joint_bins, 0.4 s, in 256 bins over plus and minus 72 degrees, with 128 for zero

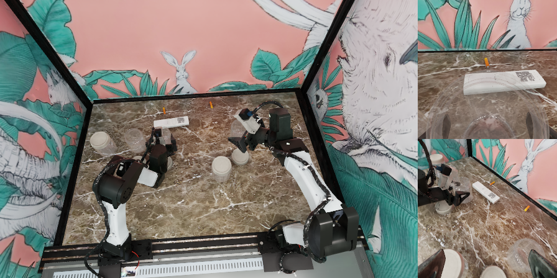R joints 9 77 63 -21 -37 -26, 366 -145 256, 54 70 -47, 80 -60 3, 90. L joints -28 120 43 60 -26 -7, 471 173 63, 96 4 -26, 4 -100 -1, 84. Camera -82 -28 992, 49 -1 -87, -6 -100 -2

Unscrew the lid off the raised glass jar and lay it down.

127 129 130 127 128 127 255 128 128 129 127 128 128 255
